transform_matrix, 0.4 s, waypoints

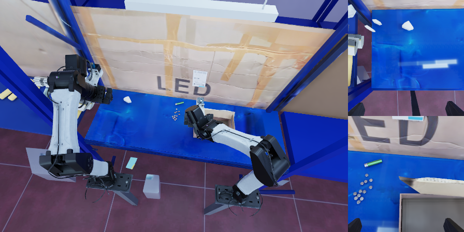R 349 -89 144, 78 1 -63, 3 -100 2, 94. L 277 352 319, 46 0 -89, -3 -100 -1, 95. Camera -176 0 938, 54 4 -84, 11 -99 3
right matrix: 0.627 0.033 0.779 0.349 0.035 -0.999 0.014 -0.089 0.778 0.018 -0.627 0.144; gripper: 0.094
left matrix: 0.885 -0.031 0.465 0.277 -0.032 -0.999 -0.004 0.352 0.464 -0.011 -0.886 0.319; gripper: 0.095

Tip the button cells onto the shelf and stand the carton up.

right matrix: 0.628 0.042 0.777 0.350 0.030 -0.999 0.029 -0.085 0.777 0.005 -0.629 0.143
